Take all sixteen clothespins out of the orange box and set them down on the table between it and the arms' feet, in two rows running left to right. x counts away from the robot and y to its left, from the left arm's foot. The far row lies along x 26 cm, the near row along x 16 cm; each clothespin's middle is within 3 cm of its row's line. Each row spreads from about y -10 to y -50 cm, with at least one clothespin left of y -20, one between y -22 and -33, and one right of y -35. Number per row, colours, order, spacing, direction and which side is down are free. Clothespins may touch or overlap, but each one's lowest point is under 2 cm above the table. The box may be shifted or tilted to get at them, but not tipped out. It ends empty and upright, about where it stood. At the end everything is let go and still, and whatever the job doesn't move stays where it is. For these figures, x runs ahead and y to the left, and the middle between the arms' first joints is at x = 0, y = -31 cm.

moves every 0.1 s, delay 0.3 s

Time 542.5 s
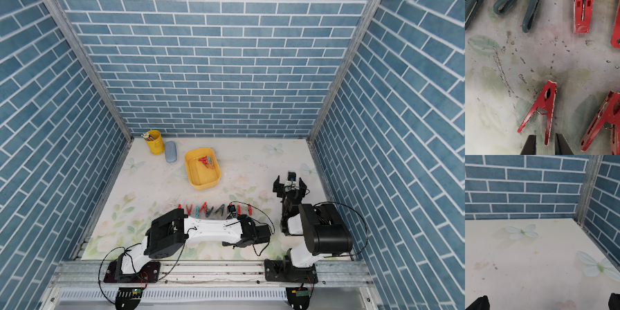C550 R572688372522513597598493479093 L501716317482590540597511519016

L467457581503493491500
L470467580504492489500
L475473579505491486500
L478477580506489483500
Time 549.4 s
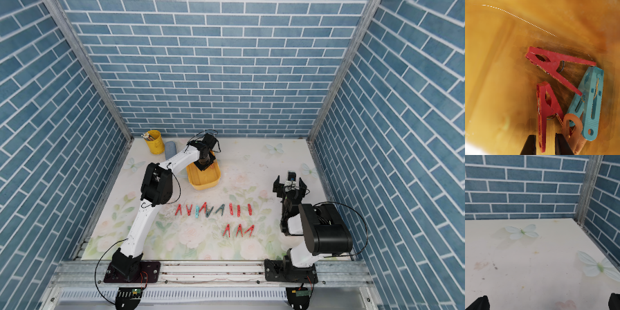C550 R572688372522513597598493479093 L469719410502591541570470565016

L500507498
L500509498
L499511497497500501500
L499514497497500501500
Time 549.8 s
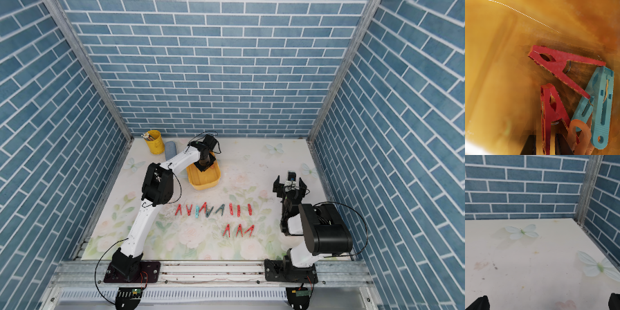C550 R572688372522513597598493479093 L469721410501592540570471565016

L499516496496500501500
L500500500500500500500
hold
hold
hold
L500501500500500500483
L500501500500500500483
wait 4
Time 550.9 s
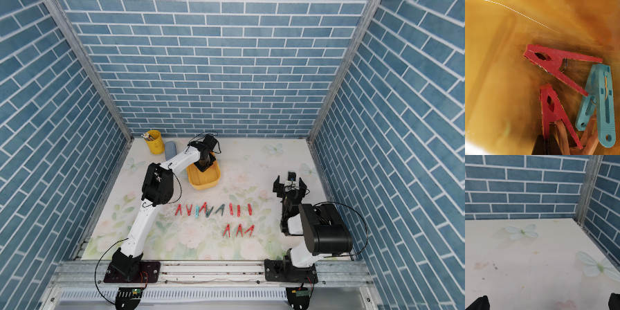C550 R572688372522513597598493479093 L469720410501592540570471565002

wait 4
L501490501501500499498
L502480502503500498498
L503463504506500497498
L504446506510500495498
L507430491508503496498
L510415477507506497498
L514418454505509498498
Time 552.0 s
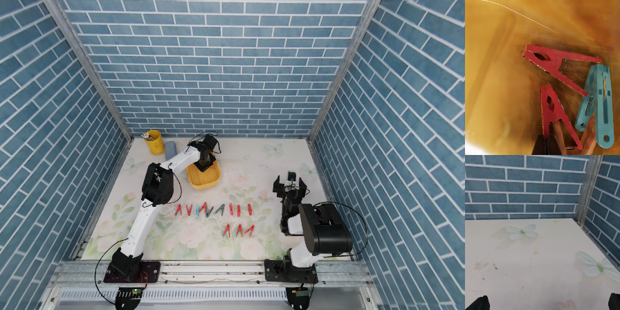C550 R572688372522513597598493479093 L469720410501592540570471565002

L516432433502512499498
L517455418499514500498
L518467418499515500498
L517476422499516499498
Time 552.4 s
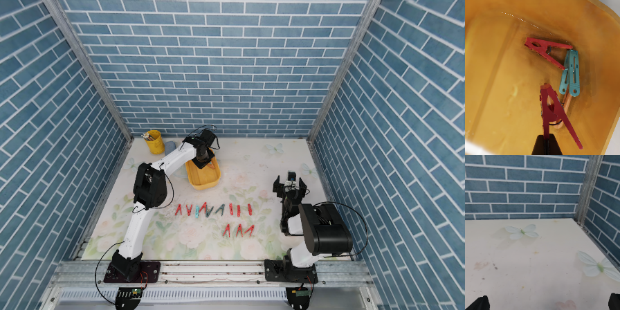C550 R572688372522513597598493479093 L469704403504590543573468561002

L518479425500516497498
L519483426500516496498
L520486425500516495498
L521492425500516494498
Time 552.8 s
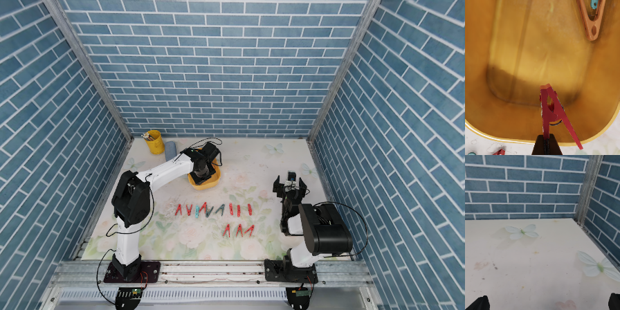C550 R572688372522513597598493479093 L473700370506594534584477549002

L520497425499515494498
L519504427499514494498
L519509429499512493498
L517515440499510493498
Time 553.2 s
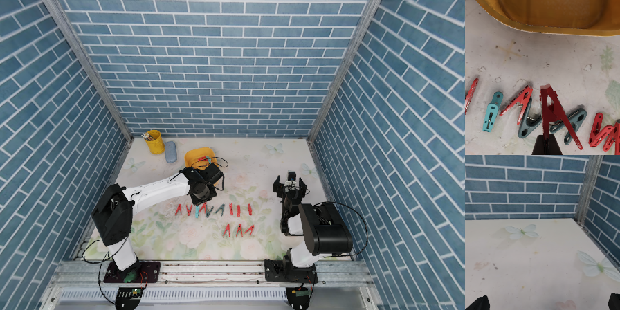C550 R572688372522513597598493479093 L476702344510595529593480532002

L517517450499509492498
L516516469499506491498
L516514481500504491498
L516509492501501491498
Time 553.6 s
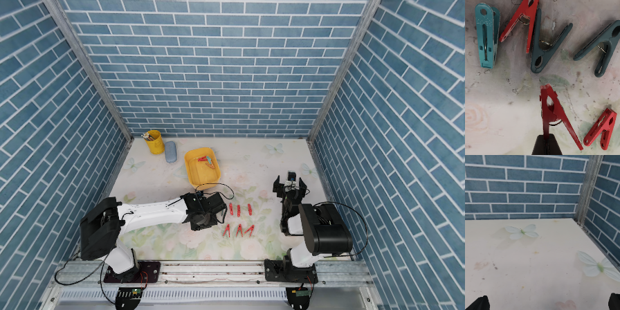C550 R572688372522513597598493479093 L478712321513596524597483517002

L515507496501500492498
L513504497500500493498
L510502498500499495498
L509498498499499496515
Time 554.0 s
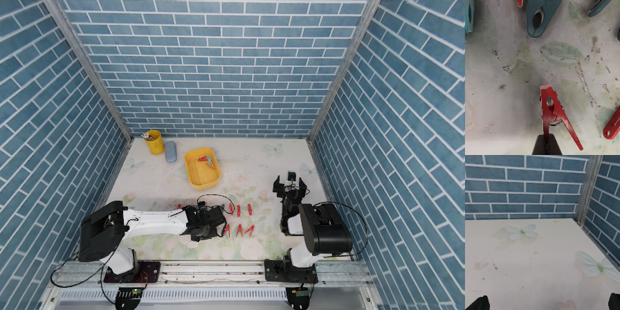C550 R572688372522513597598493479093 L479718317517596523597479514002

L508497497499500496515
L506496497499500497512
L506495497499500497500
L505495496499500497500
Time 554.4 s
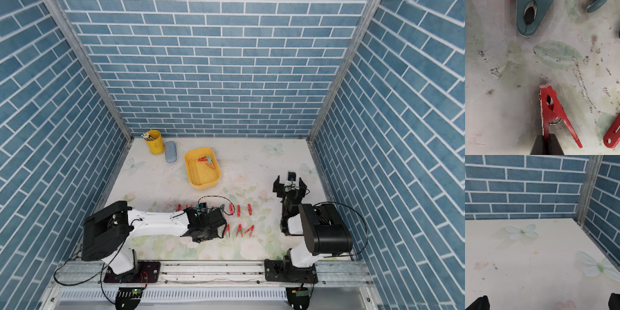C550 R572688372522513597598493479093 L480720317519595524596478514015

L505495496
L505495497
L504495498
L503495499
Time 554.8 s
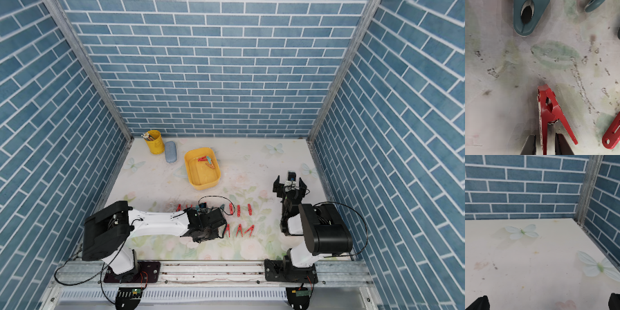C550 R572688372522513597598493479093 L481720317520595523596477514016

L503495500
L502495500
L502495501
L501496501
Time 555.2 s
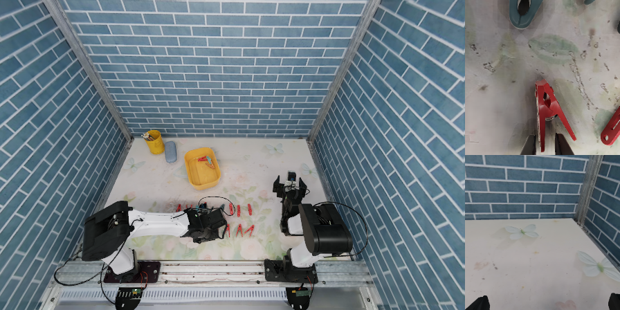C550 R572688372522513597598493479093 L481720316520595522596476515016

L501498501
hold
hold
hold
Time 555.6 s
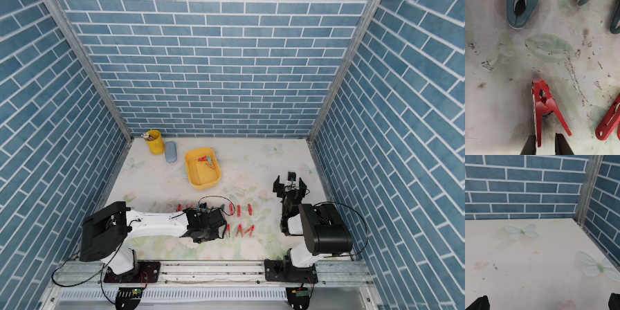C550 R572688372522513597598493479093 L482719316522595523596475515016

L500493500
L500486500
L496471510502504501500
L491460521504508501500
L483459542506514503515
L476464558507519506515
L472474567508525509508
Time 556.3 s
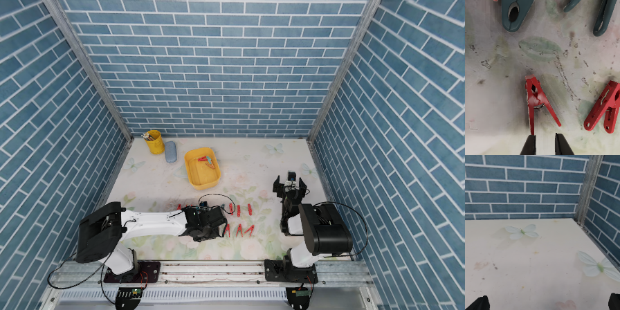C550 R572688372522513597598493479093 L483712318524594524596473512016

L474482568509530510500
L476490569510534511500
L478496570510536512500
L480499572511538513500
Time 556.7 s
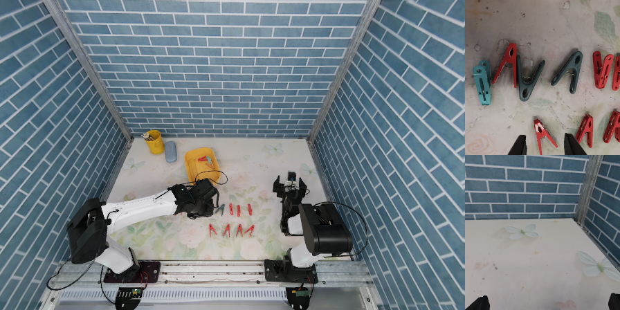C550 R572688372522513597598493479093 L475698341526592531596474497031

L482499574512539512500
L483501576513539512500
L483503577513538512500
L483506578513537511500
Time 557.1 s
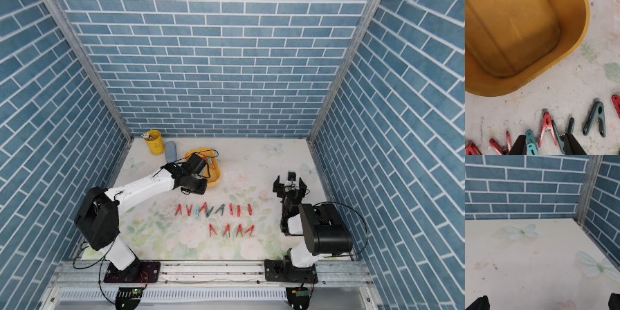C550 R572688372522513597598493479093 L467695365525591534594486468031

L484507579513536511500
L485511574513533510500
L486514569512531510500
L491519552510528510500
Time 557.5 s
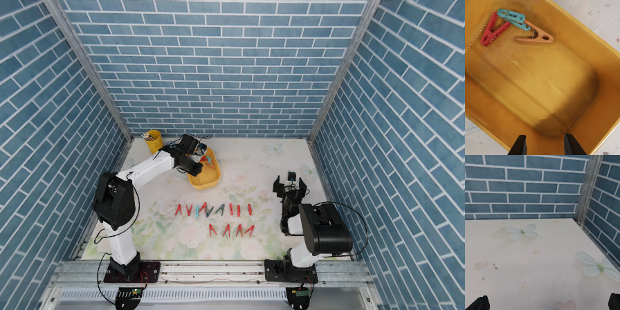C550 R572688372522513597598493479093 L459695392527589538580501440031

L495522539509525509500
L500524521505519506500
L504522514504513503500
L504515512503508500500
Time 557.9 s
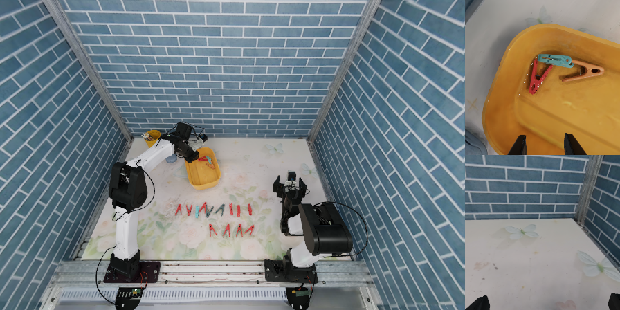C550 R572688372522513597598493479093 L453698411527587541563516424031

L503511511503505499500
L503510509502504499500
L502511509501503499500
L502511508
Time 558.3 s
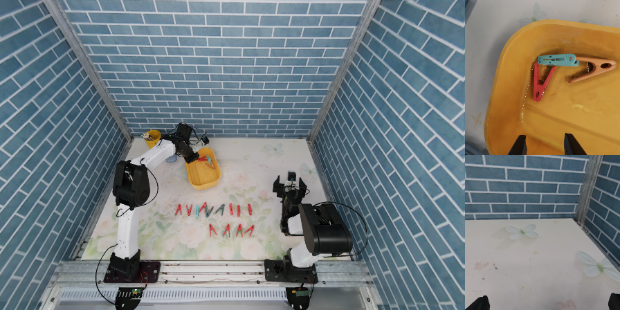C550 R572688372522513597598493479093 L454701412528587540554520419031

L502511508
L501509506
L500505504
L500499503
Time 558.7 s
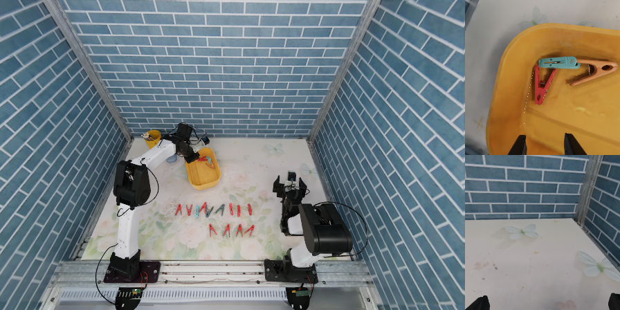C550 R572688372522513597598493479093 L454702413529587540553520418031

L501497502
L501498501
hold
hold
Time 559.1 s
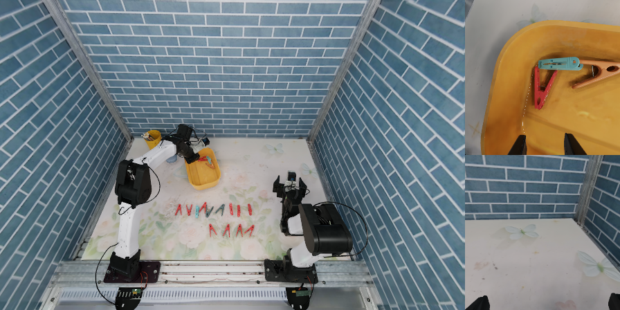C550 R572688372522513597598493479093 L454704414530587540552520417031

hold
hold
L504510507498499500500
L509519514496498500500
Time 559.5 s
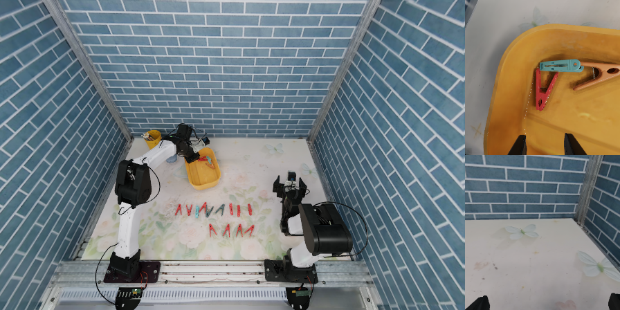C550 R572688372522513597598493479093 L454703415530587540552520417031

L511530518494497500500
L509539512491497501500
L505535504491497501500
L503527499492497501500
L502516495494498501500
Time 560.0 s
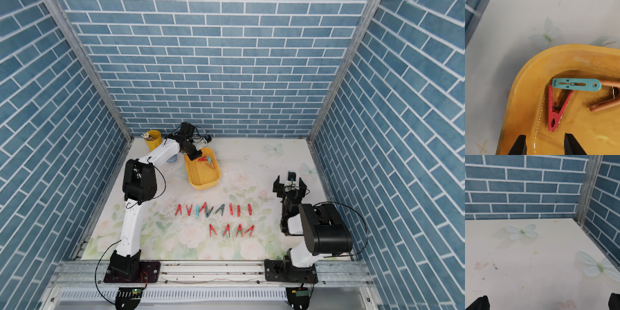C550 R572688372522513597598493479093 L457709423530586541554520418031

L502509495496498500500
L502507494497498500500
L502507494497498500500
L502507494497499501500
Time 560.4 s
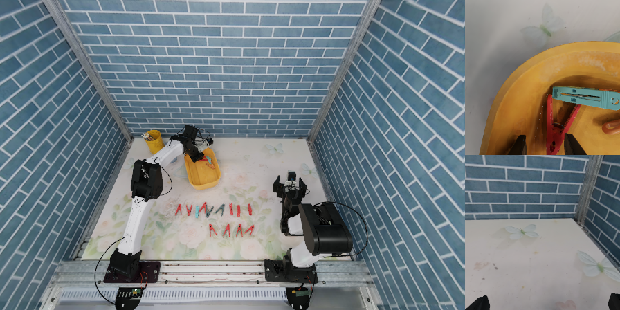C550 R572688372522513597598493479093 L457715424529588537554517418031

L502507494497499501500
L501506494497499501500
L502507494497499501500
L501506494497499501500
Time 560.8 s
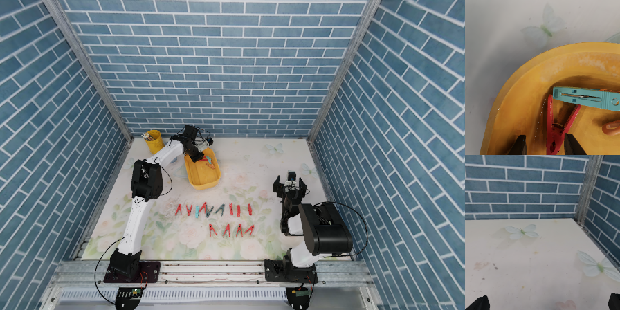C550 R572688372522513597598493479093 L458715424529588538555517418031

L501506495
L499505496
L498504498
L497502500
L498500500
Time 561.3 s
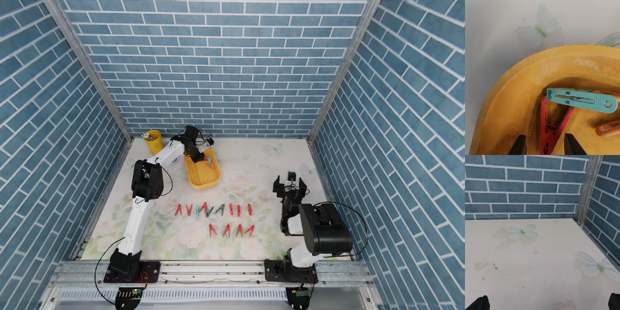C550 R572688372522513597598493479093 L459716423529589536555515418031

hold
hold
L499503500
L499506499499500500500
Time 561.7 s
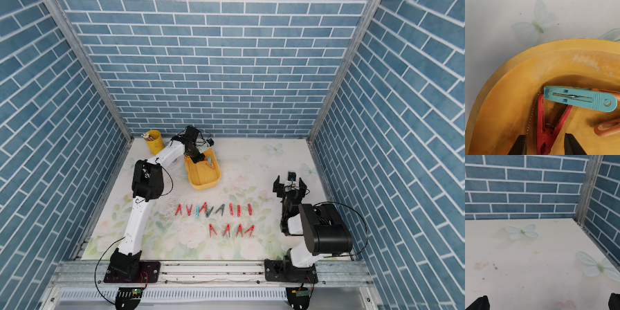C550 R572688372522513597598493479093 L458716423528589535556515418031

L499508499
L499510498
L499512498498500501500
L499511499
L500509501
L500507501499500500500
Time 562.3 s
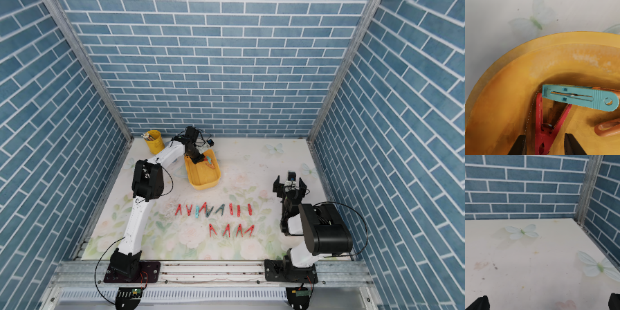C550 R572688372522513597598493479093 L458719422528590534556514418031

L500507501
L500509500
L500512500498500500500
L500514499
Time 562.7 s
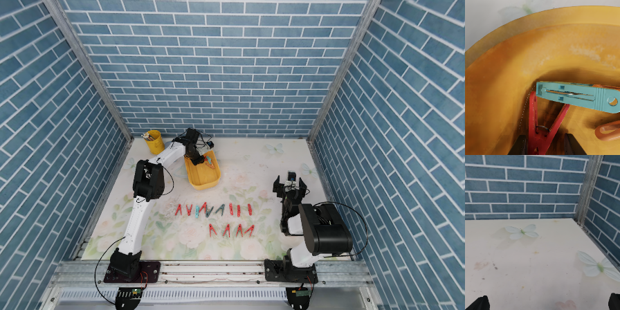C550 R572688372522513597598493479093 L458720421527590533556513418031

L499516499
L500500500500500500500
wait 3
L499500500500500500468
L499501500500500500468
L500501500500500500483
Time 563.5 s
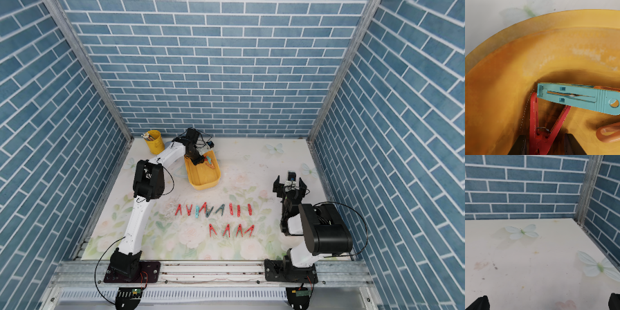C550 R572688372522513597598493479093 L458720422527590533556513418031

L500500500500500500483
L500501500500500500483
hold
hold
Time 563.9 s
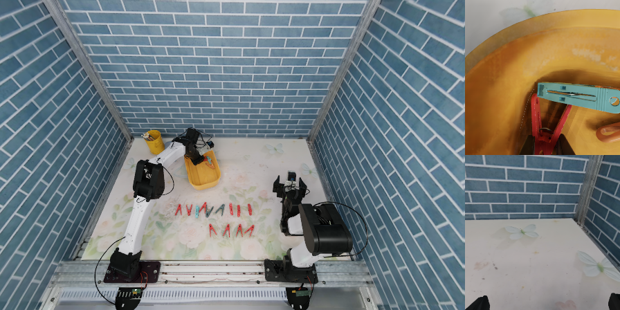C550 R572688372522513597598493479093 L458720422527590533556513418018

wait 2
L497493501501500499490
L493485501503499499490
L494469503506500498490
L495452504509500497490
L499438487507497497490
L505425471506494497490
L509424452504490497490
L513431441503487497490
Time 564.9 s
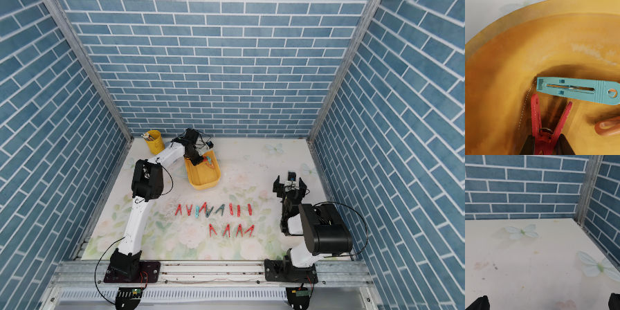C550 R572688372522513597598493479093 L456719420527590533556513418018

L514448431501485498490
L511462429500482498490
L508471430500478499490
L506473432500476498490
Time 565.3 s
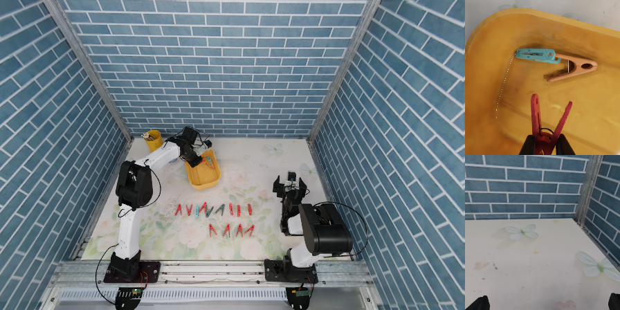C550 R572688372522513597598493479093 L459702400524591534564512424018

L505475432501474498490
L503478430500473498490
L502484428500472499490
L501488427500471500490
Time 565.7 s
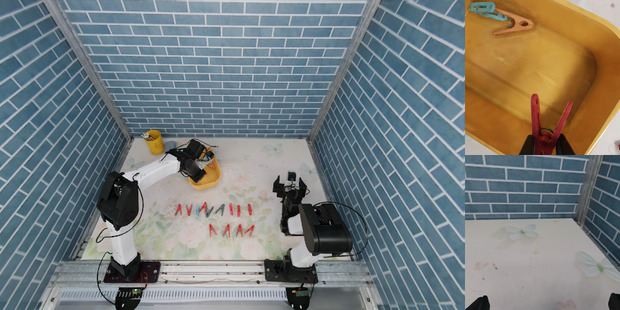C550 R572688372522513597598493479093 L464698375517593533576509435017

L499496427500471500490
L497500427501471501490
L495509430502472501490
L495515433502472501490
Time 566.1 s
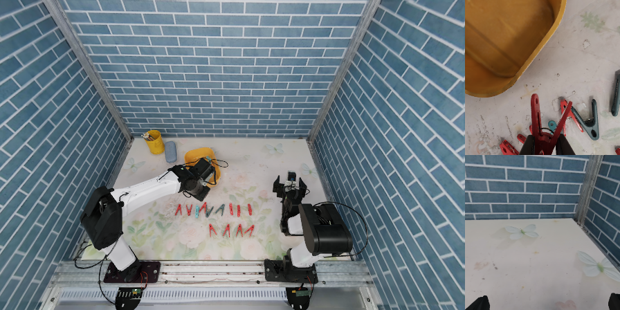C550 R572688372522513597598493479093 L468698349509594532587508452017

L493523447503474500490
L493527459504475500490
L494527478505480499490
L497527491505484499490
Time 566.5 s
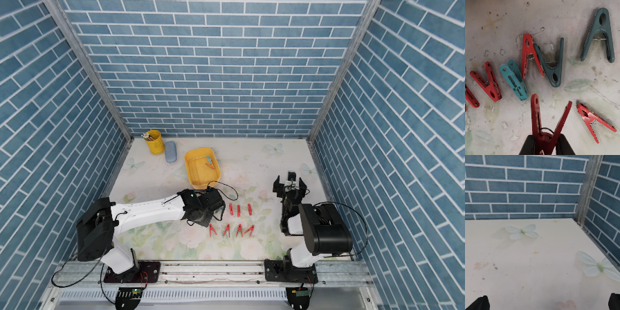C550 R572688372522513597598493479093 L470706325500595531595510470017

L498521500505489498490
L500515503505494498490
L501508505505497498490
L501504505504499499490
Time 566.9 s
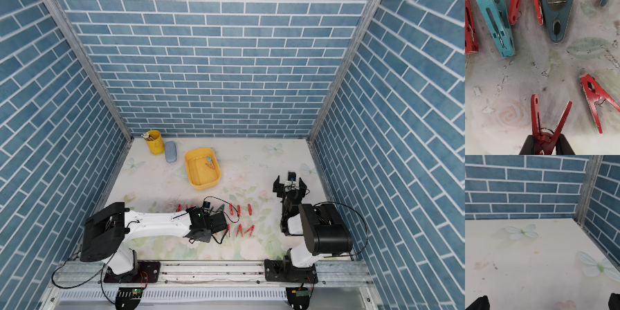C550 R572688372522513597598493479093 L468716317494595531598511485017

L500500504504499500514
L498498503503499501513
L497497503503500501511
L496497503503500502500
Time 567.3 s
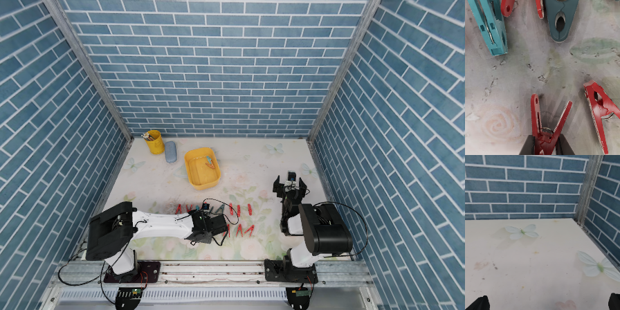C550 R572688372522513597598493479093 L469720318495595532599509488018

L496497502503500502500
L495496502503500502500
L495497502
L495497501
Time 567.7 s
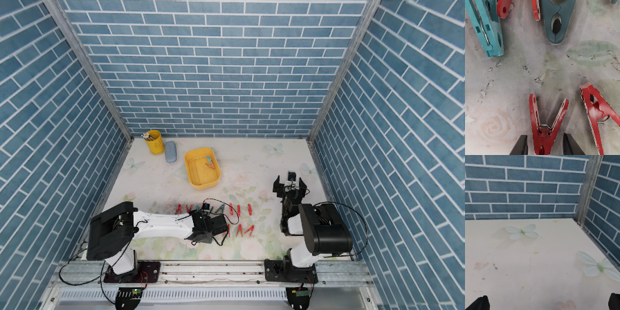C550 R572688372522513597598493479093 L470720318496594533599508489029

L496497500
L497497500
L499497500
L500498499
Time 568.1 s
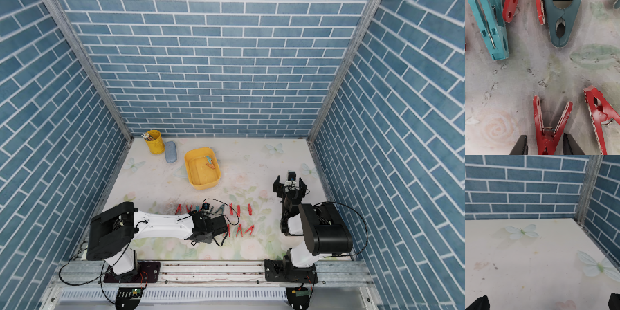C550 R572688372522513597598493479093 L469719319494594534599510489029

L500498500
L501498500
L501498500
hold
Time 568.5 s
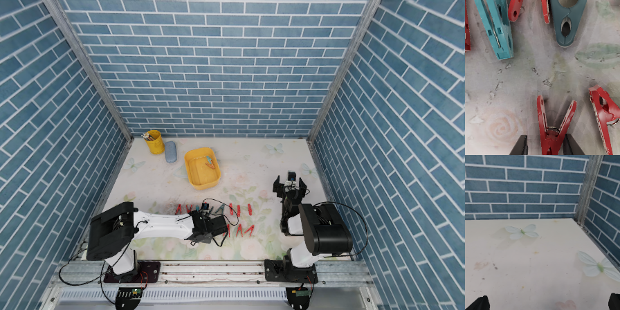C550 R572688372522513597598493479093 L468719318493594534599511489029

hold
hold
L501493499
L501486498
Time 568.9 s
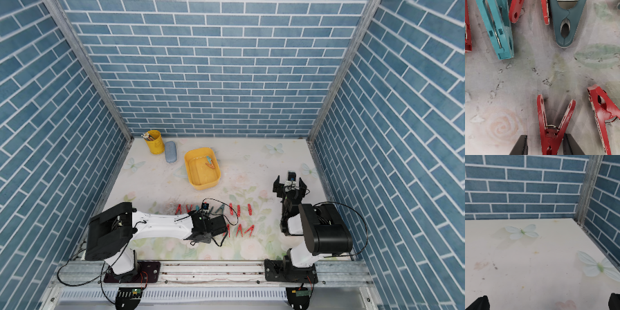C550 R572688372522513597598493479093 L468719318494594535599511489029

L502471509
L504458520
L505455543500497497489
L500458560500496498489
L496470570500491496493
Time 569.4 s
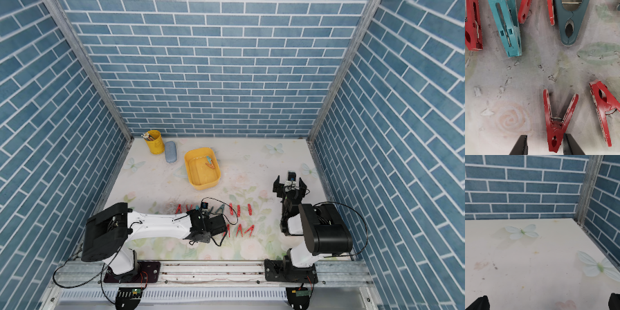C550 R572688372522513597598493479093 L469713320494594535599510489029

L498479572500488494500
L500491573500483491500
L504495574500479488500
L506498576501476484500
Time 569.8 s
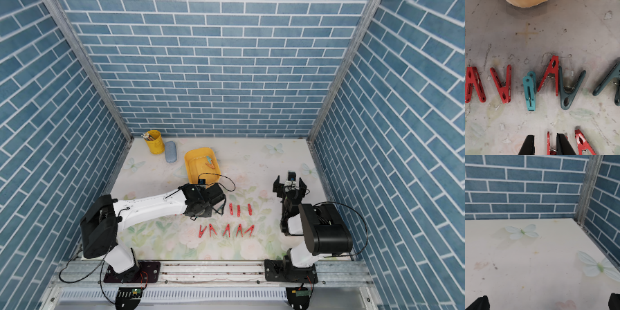C550 R572688372522513597598493479093 L468698343496592539600503504018

L508499578502473481500
L508503579502471480500
L509506580502470479500
L509510576502471479500
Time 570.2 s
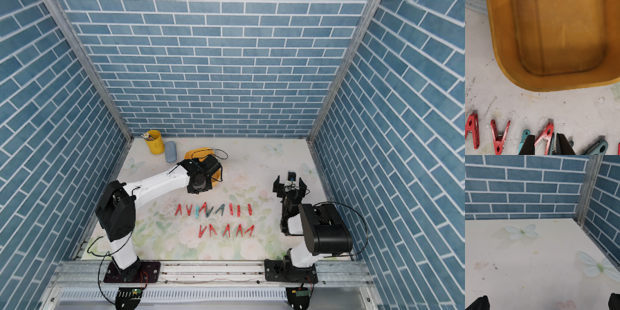C550 R572688372522513597598493479093 L467695368496591540595491530018

L508515571501471479500
L507519553499474481500
L507522540499477482500
L507524521498484487500
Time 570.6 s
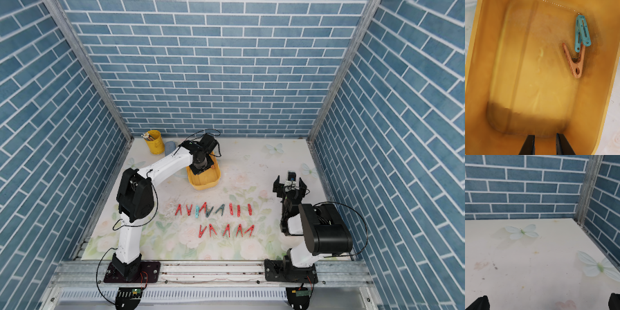C550 R572688372522513597598493479093 L468695394500589545578472556018

L509522513498490490500
L510516510499495492500
L509512511501497494500
L508509511501499495500
